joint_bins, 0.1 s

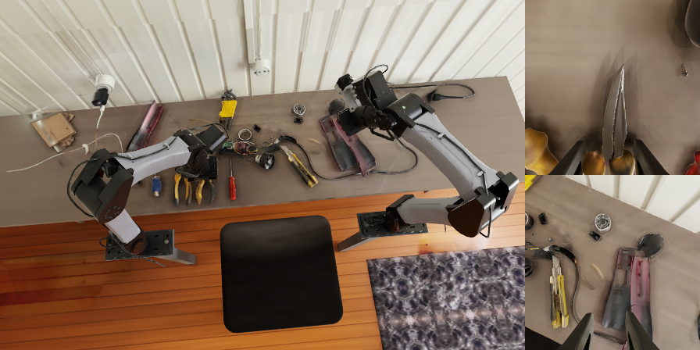R joints 29 73 70 -56 2 4, 278 -248 201, 45 22 -87, 42 -91 -1, 31. L joints -48 101 62 -51 0 -48, 202 187 17, -1 2 -100, 0 -100 -2, 45. Camera -148 14 1011, 32 -2 -95, -8 -100 -1

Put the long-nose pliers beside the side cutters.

128 128 128 128 128 128 86 128 128 128 128 127 128 0
